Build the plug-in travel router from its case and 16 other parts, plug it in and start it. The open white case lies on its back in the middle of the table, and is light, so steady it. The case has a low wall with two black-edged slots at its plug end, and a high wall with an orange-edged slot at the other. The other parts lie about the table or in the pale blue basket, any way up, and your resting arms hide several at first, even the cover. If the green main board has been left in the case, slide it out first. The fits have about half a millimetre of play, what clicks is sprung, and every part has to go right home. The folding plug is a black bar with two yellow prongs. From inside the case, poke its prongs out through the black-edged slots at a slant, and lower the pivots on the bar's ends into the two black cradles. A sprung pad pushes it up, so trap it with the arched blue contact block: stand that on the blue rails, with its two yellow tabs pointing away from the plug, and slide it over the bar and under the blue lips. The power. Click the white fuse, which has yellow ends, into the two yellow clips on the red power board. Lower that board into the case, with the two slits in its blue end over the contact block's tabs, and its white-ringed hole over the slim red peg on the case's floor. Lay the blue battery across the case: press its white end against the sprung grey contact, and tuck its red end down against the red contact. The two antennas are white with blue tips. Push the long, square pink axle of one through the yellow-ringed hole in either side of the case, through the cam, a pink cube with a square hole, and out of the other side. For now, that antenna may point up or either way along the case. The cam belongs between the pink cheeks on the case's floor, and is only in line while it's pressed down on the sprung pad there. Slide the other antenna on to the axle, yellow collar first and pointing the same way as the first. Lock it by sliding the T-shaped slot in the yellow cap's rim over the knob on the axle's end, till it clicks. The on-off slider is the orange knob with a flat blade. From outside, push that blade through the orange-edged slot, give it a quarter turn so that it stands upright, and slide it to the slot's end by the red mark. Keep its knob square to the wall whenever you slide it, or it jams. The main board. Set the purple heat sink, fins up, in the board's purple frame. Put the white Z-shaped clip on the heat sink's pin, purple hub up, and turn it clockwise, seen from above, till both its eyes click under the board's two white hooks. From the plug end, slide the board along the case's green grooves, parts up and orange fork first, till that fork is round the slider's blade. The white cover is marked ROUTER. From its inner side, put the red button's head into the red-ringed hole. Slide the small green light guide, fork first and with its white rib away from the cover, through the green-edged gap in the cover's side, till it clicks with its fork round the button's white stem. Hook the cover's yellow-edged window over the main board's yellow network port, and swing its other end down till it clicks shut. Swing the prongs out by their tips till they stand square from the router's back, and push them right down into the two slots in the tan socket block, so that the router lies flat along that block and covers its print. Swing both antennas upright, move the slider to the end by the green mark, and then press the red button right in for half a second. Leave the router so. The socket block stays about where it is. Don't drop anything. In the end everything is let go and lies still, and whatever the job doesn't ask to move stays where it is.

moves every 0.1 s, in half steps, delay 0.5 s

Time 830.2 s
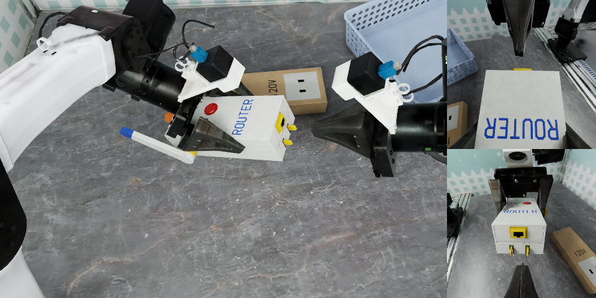C561 R516621319410537524527503596000 L494627325586543474471499404072

R495492516506504504500
R495492514508502504500
R495494514508502504500
R495494512506502502500
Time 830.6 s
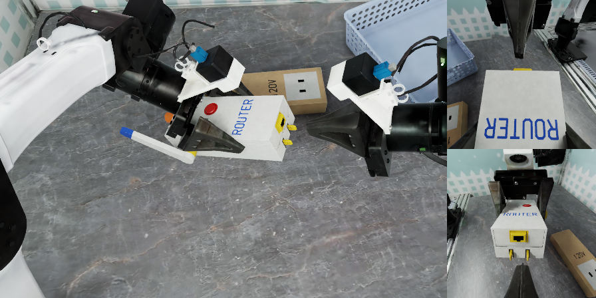C561 R515621320410537525527501596000 L494627325586543474471499404072

R496494508
R498494506
R500494504
R500496502
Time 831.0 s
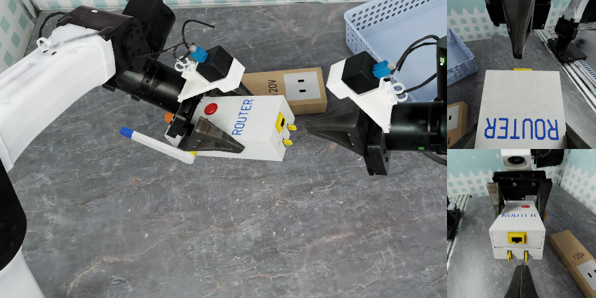C561 R515621320410536526528501596000 L494627325586543474471499404072

hold
hold
R496500502
R492502504
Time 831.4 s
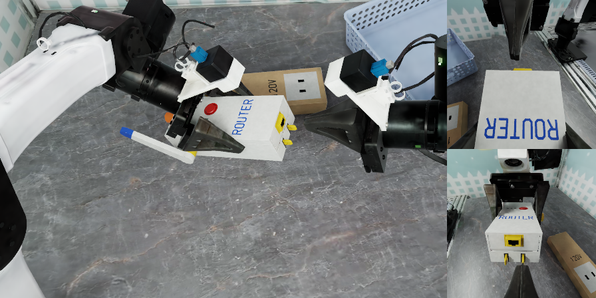C561 R514621321410535527529499596000 L494627325586543474471499404072

R482506507
R476508509500502500500
R473506511
R475506513500504498500
R483502511
R491498511
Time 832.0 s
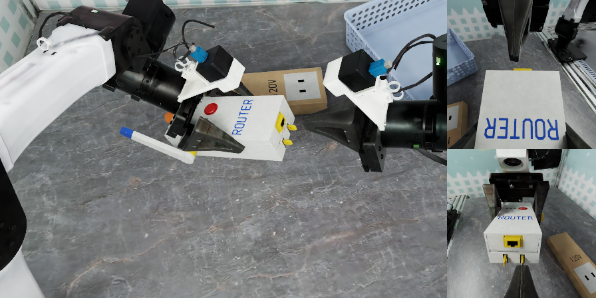C561 R514621322410535527529499596000 L494627325586543474471499404072

R499492512504504504500
R503494512506504506500
R507500510507504510500
R508510506507502512500
